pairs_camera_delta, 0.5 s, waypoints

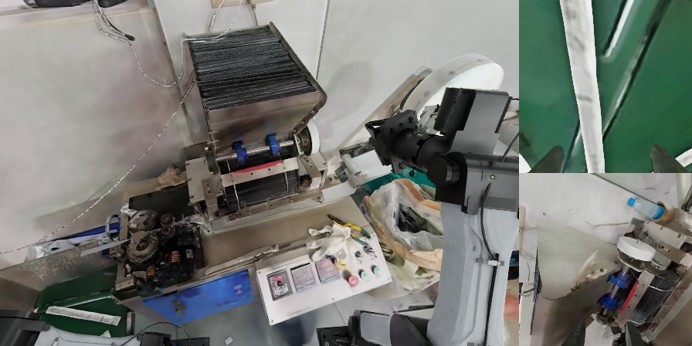R 238 -85 519, -25 -38 89, 45 77 45, 33. L -618 562 737, -4 64 77, -64 -61 47, 69. Camera 832, -3 -65 -76

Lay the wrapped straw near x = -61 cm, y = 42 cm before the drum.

R: rotation rx=-0.3 ry=+0.2 rz=-0.4 grip=+1 | L: position x=+9 y=+18 z=+14 rotation rx=-0.9 ry=-1.0 rz=-3.3 grip=-1
